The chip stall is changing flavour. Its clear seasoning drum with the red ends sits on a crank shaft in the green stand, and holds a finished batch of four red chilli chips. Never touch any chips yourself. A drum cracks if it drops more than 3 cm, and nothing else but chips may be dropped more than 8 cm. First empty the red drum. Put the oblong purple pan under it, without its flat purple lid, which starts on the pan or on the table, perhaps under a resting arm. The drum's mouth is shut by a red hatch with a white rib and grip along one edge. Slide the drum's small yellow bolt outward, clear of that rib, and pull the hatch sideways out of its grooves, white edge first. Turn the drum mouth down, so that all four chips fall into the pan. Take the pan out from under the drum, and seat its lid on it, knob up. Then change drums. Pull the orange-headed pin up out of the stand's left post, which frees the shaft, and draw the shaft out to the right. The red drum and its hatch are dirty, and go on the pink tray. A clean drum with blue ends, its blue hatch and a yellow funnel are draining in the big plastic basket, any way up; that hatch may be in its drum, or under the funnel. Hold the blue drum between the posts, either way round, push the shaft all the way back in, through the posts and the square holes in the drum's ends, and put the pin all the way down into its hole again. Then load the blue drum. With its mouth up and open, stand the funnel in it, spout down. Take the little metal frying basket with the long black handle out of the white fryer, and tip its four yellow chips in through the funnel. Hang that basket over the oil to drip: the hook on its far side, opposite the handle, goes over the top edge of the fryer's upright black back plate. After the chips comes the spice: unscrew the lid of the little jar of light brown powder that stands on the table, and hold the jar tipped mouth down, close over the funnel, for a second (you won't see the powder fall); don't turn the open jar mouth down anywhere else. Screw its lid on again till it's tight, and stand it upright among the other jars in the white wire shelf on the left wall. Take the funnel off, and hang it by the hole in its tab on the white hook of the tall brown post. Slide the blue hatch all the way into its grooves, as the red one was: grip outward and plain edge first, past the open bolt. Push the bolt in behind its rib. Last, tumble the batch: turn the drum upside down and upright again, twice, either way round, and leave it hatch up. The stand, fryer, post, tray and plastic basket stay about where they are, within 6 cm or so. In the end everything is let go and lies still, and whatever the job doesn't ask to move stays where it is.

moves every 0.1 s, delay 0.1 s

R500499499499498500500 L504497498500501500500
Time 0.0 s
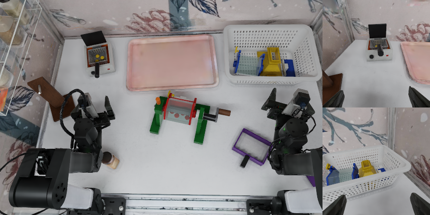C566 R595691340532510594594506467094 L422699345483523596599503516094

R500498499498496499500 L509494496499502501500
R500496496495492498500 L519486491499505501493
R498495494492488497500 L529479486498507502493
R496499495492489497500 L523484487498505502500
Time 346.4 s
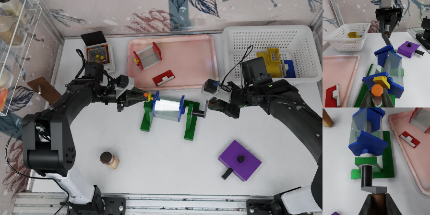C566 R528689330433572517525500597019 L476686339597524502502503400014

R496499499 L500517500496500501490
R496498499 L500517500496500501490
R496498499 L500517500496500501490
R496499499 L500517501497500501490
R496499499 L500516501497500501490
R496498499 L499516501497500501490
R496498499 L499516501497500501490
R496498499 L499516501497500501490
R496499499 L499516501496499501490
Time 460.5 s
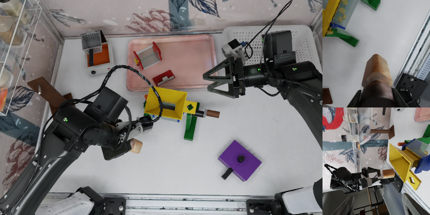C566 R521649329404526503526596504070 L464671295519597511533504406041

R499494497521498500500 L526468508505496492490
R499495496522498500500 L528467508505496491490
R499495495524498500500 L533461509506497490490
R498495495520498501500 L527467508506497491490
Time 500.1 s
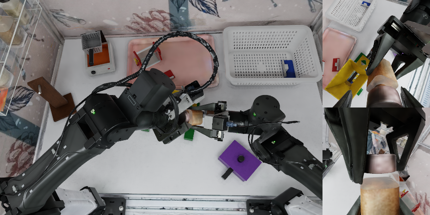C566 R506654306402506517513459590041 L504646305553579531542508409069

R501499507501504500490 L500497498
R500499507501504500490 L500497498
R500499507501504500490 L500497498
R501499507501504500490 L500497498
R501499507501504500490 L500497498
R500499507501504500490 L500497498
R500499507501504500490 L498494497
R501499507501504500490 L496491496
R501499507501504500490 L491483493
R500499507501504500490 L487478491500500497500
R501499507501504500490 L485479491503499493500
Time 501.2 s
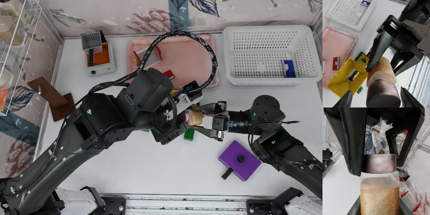C566 R506654306402506517513459590041 L503644304553579531542508409069

R501499507501504500490 L485482491505498489500
R500499507501504500490 L486487491508497483500
R501499507501504500490 L491488495510496478500
R501499507501504500490 L496489500511495474500
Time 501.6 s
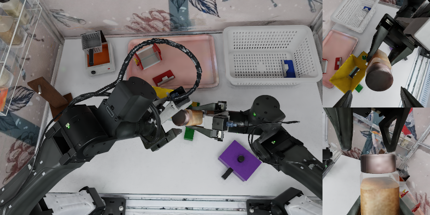C566 R506654306402506517513459590041 L497641300558574535543509410069

R501499507501504500490 L500485505513495471500
R501499507501504500490 L503482506514495469500
R500499507501504500490 L503479506515495468500
R500499507501504500490 L502477505515495468500
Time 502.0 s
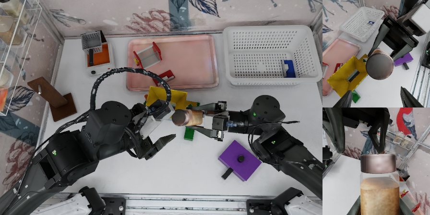C566 R506654306402506517513459590041 L494644298570557544549508413069

R500499506501503500490 L501475505515495468500
R500499505 L499475504515495468500
R500499505 L497475504516495468500
R500499505 L495475503516494468500
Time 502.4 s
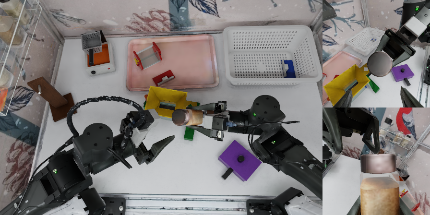C566 R506654306402506517513459590041 L493645298579533552553504416069

R500499505 L494474502516494468500
R500499505 L494473502516494468500
R500499505 L496475500516496468500
R500499504 L500477499513497473500
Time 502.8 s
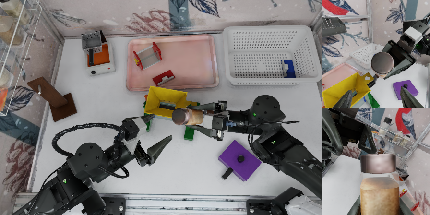C566 R506654306402506518514459590041 L492646298581506558558500419069

R500498503 L502478498511499478500
R500498502 L503478497509500483500
R500498502 L502483498507500486500
R500498502 L502489498505500489500
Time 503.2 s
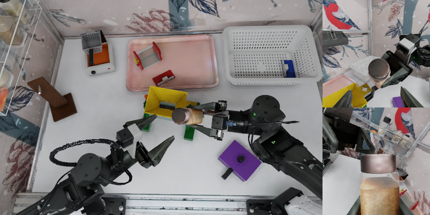C566 R506654307402506519515459590041 L493644297581488558558498419069

R500498502 L502493498504500490500
R500498502 L503496498504500491500
R500498501 L502496498503500493500
R499498501 L500494499502500494500
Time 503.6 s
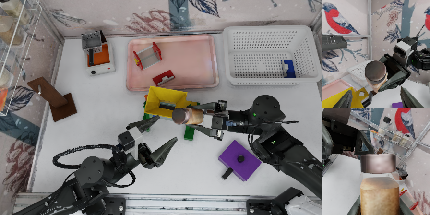C566 R506654307402506519515459590041 L495645297580482557557497418069

R499498501 L497491499502500494500
R500498501 L497492500502500495500
R500498501 L497495500501500496500
R500497501 L497496500501500497500
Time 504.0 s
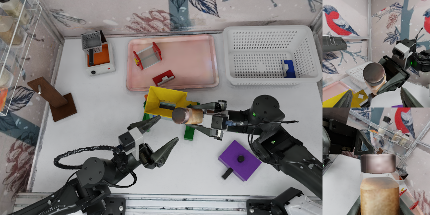C566 R506654307402507519515459590041 L496644297580480557557497418069

R500497500 L497497499
R500497500 L498498500
R500498500 L498499500
R500497500 L498499500
R500497500 L498498500
R500497500 L498498500
R500497500 L498498500
R500497500 L497498500
R500497500 L498498500
R500498500 L498498500
R500498500 L499498501
R500498500 L500497502
R500497500 L503496505
R500498500 L507495508
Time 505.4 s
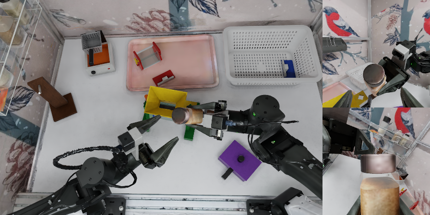C566 R506654307402507519515459590041 L496644297580479557557497418069

R500498500 L510491510500500497500
R500498500 L510485512501500495500
R500498500 L505478509502500493500
R500498500 L503476507503500492500
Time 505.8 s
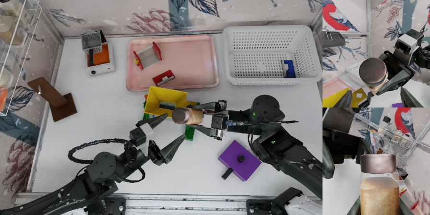C566 R506654307402507519515459590041 L501648300580485557558496418069

R499498500 L502475506503500492500
L504477507503501493500
L503480506502501494500
L502481505502501494500
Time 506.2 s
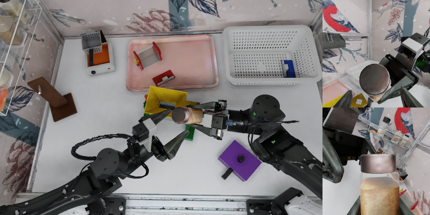C566 R506653307402506519515458590041 L503646302580483558558496419069

L503481504503501494500
L503481504503501494500
L502482504502501494500
L501481503502501494500
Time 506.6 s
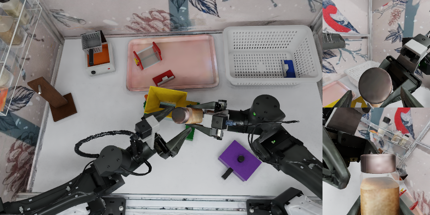C566 R506653307402506519515458590041 L504646303580483558558495419069

L499482503503501494500
L499483502503501495500
L498484501502501495500
L499485500502501495500
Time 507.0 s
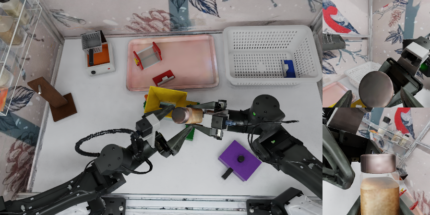C566 R506653307402506519515458590041 L505645304579482558558495419070

L499485500502501496500
L499485500502501496500
L499485500502501496500
L499486500502501496500
L499486500502501496500
L499488500502501496500
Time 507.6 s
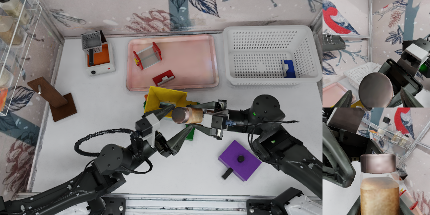C566 R506653307402506519515458590041 L505644304579481558558495419070

L498490500502501496500
L498490500502500497500
L498491501501500497500
L499492501
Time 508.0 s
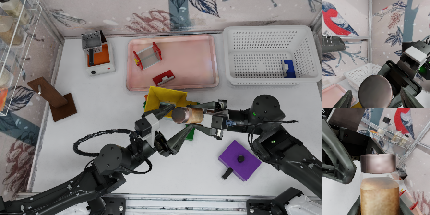C566 R506653307402506519515458590041 L505643304579480557558495418070

L499492501
L499492501
L499492501
L499492501
L499492501
L498492501
L499492501
L499494501
L499496501
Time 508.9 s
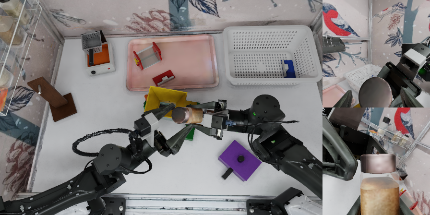C566 R506653307402506519515458590041 L505642304579479557558494418070

L499497501
L499497501
L499497501
L499497501
L499497501
L499497501
L499497501
L499497501
L499498500
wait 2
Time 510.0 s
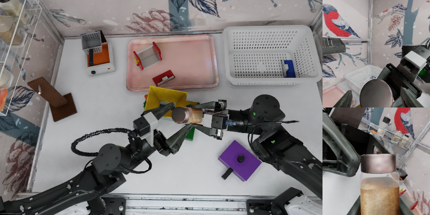C566 R506653307402506519515458590041 L504641304579478557558494419070

hold
hold
L500500500500501500460
L500500500500501500460
L500500500500500500460
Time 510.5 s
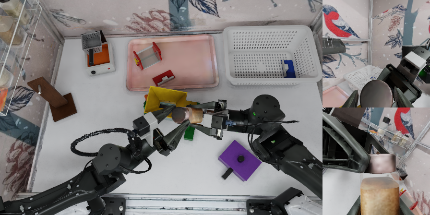C566 R506653307402506519515458590041 L504641304579478558558494419046

L501500499500501500460
L501500499500501500460
L501500499500501500460
hold
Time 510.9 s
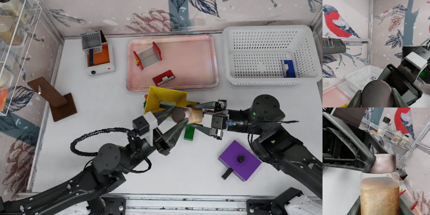C566 R506653307402506519515458589041 L504641305579477558558494419041

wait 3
R500500500500500500530
R500500500500500500530
R500500499500500500527
R501503499 L499498499
R501506499 L498496500
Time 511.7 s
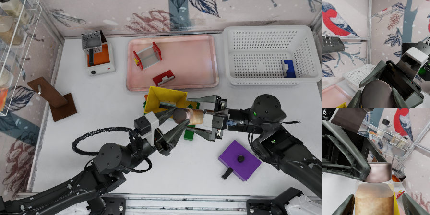C566 R506652307402505519516456589069 L505642304580479557557494418041

R501506499 L498496500
R500506499 L498496500
R500506499 L498496500
R501506499 L498496500
R501506499 L498496500
R501506499 L498496500
R500506498 L498496500
R500506498 L498496500
R500506498 L498496500
R505506498 L492495500500497499490
R509506498 L487493501499495499490
R518506496497500498500 L473489502496490500490
R525508494497500498500 L462489504493485501490
R522512492496498497500 L465493505493485502490
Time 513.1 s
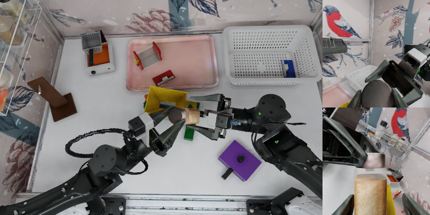C566 R509649308402503522518454587069 L500639304577478560560492420041

R520517490494497496500 L463495508491483503490
R518521490493496496500 L462500510489482506490
R519522490492497496500 L461503510488482506490
R515521490492497496500 L456500509488481506490
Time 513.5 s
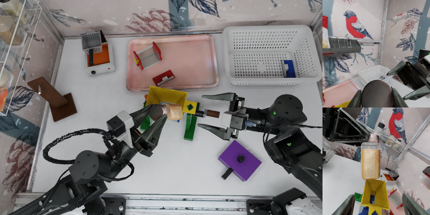C566 R516647307403502523519453586069 L489634304567481571571488430041

R512519490493496497500 L455501510487480506490
R509520491493496497500 L457503509487481506490
R506520493492497497500 L456504508487481506490
R504520493492497497500 L454504507487481506490
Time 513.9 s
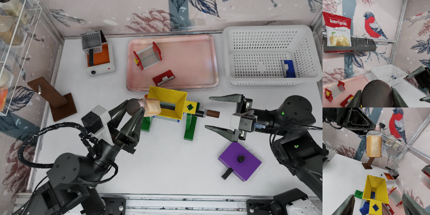C566 R520647306402502522518452586069 L475629306554487583582484445041

R502519494493498497500 L456504507487482506490
R502518495493499497500 L455503506487482506490
R502518496493499497500 L455503504487482506490
R502518496493499497500 L457503503487483505490
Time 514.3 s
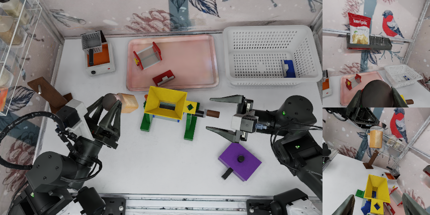C566 R520648305402503521517453587069 L461625308538496593591482462041

R501518497493499498500 L456503502487483505490
R501517497493499498500 L455503502487482505490
R501517497493499498500 L460505503487484505490
R501517497494499498500 L462505503486485505490
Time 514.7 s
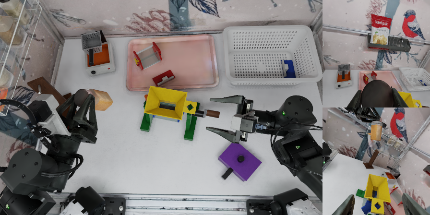C566 R520648305402503521517453587069 L448621309521503598596481480041

R501517497494499498500 L463506503485486505490
R501517497494499498500 L466505503486488504490
R501517497494499498500 L467504502486489503490
R501517497493499498500 L468504502486490503490
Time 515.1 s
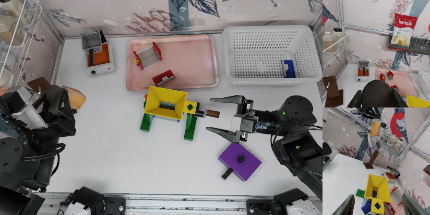C566 R520648305402503521517453587070 L432618311499512599598483504041

R501514497494499498500 L471503502487491502490
R501508498496499499500 L471502503487491502490
R501506498497499499500 L470502503487491502490
R501506498497499499500 L470500503487491502490
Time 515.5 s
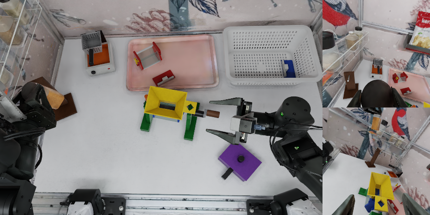C566 R521651305402505520516455588070 L418614311479522595596485525041

R501506498497499499500 L468500502487491502490
R501506499497500499500 L467499502487490502490
R500506499497500499500 L469500501488490502490
R500506499497500499500 L471500501489491502490
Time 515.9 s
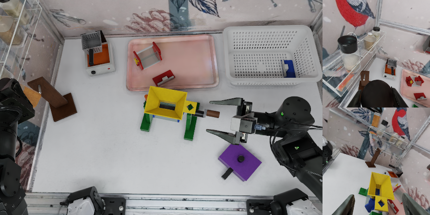C566 R521651305402505520516456588070 L405611312464530588591490541041

R500506499497500499500 L472501500490491501490
R500506499497500499500 L474501499491491501490
R500506499497500499500 L485503499493495501490
R500505499 L487504498493495501490
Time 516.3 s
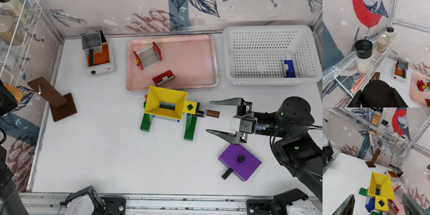C566 R521651305402505520516456588070 L396609314454535582586494551041

R500504499 L487504497493495500490
L485499496494494501490
L485500496495494501490
L488504497494495501490
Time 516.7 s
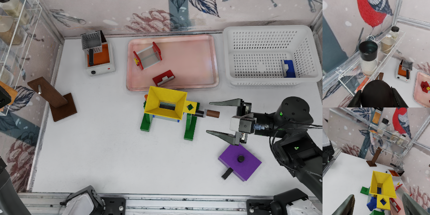C566 R521652304402506520515458589070 L392608315451538579584495554041

L489505496494495501490
L490504497495495501490
L488503496495495501490
L489503496495495501490
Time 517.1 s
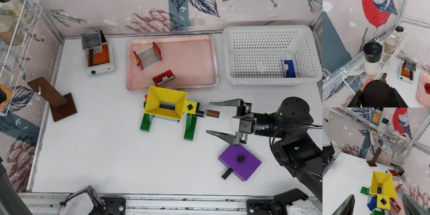C566 R521652304402506520515458589070 L389608315449539576582497557041

L491503496495496501490
L494505497496497500490
L496505497496498500490
L496505497496498500490
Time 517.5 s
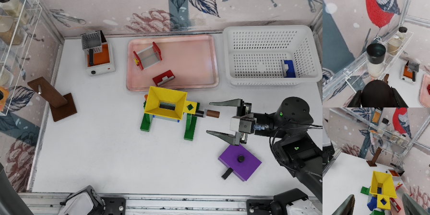C566 R521652304402506520515458589070 L388607315447540575581498559041

L496505497497498500490
L496505497497498501490
L497505497497498501490
L497505498497498501490
L497505498497498500490
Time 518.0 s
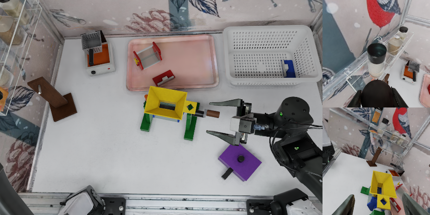C566 R521652304402506520515458589070 L387607315446540574581498559041

L497505498497499500490
L498505498497499500490
L498505498497499500490
L498505498497499500490
L498505498497499500490
L498505498497499500490
L498505498497499500490
L498505499497499500490
L498504499
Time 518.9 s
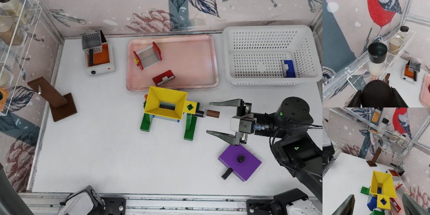C566 R521652304402506520515458589070 L387608314446541574580499560041

L498503499
hold
hold
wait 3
L496500501
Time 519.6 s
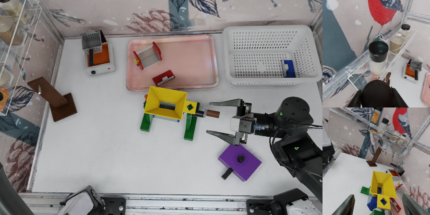C566 R521652304402506520515458589070 L387608314446542573580500560041

L493500503
L485500507
L480499511
L475497515502503501490
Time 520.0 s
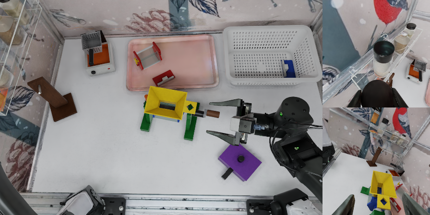C566 R521652304402506520515458589070 L383610314443544569578501563041

L473494519503504502490
L474492520504505502490
L476491520504506503490
L481495518505506503490
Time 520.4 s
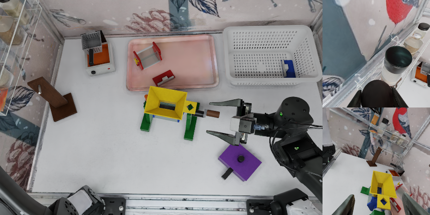C566 R521652304402506520515458589070 L372612317442546567576501565041

L486499516505506503490
L493506513504505502490
L496515511503505501490
L500520508503504501490
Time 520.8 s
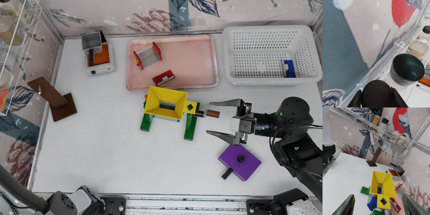C566 R521652304402506520515458589070 L366615321443545569577501563041

L503517505504504502490
L505503503506504504490
L505498504507504505490
L504498504506503504490
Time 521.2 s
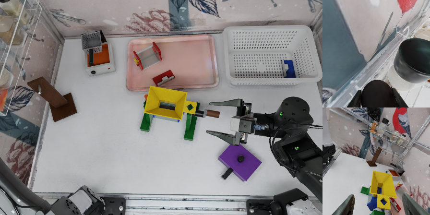C566 R521652304402506520515458589070 L366624321445548568578501563041

L504500504505503503490
L504501504504503502490
L504501504504503502490
L505500503504503502490
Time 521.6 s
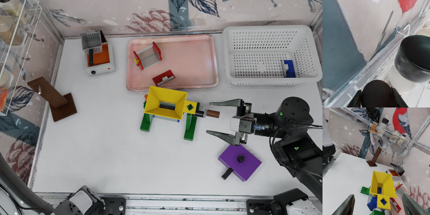C566 R521652304402506520515458589070 L366626321444546569578501563041

L505499503504503502490
L505501503504503502490
L505501503503503502490
L505503503503503501490
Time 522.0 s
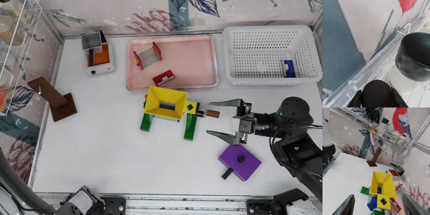C566 R521652304402506520515458589070 L366627321443544570578501563041

L505505503502503500490
L505505503502503500490
L506505503501503499490
L506505503501503499490
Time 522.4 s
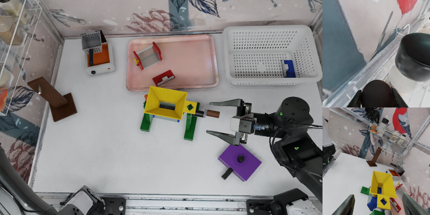C566 R521652304402506520515458589070 L366627322443542571578502562041

L506505502500503498490
L506505502500503498490
L506505502500503498490
L506505502500503498490
L506505502500503498490
L506505502500503498490
L506505502500503498490
L505505502
L505505502
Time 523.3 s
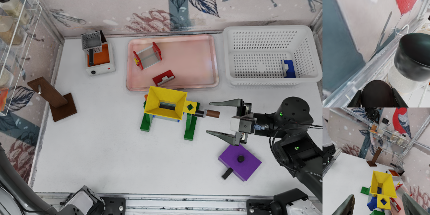C566 R521652304402506520515458589070 L366627322443541571579501562041

L503505501
L503505501
L503505501
L502505501
L502505501
L502505501
L502505501
L502505501
L502505501
L502505501
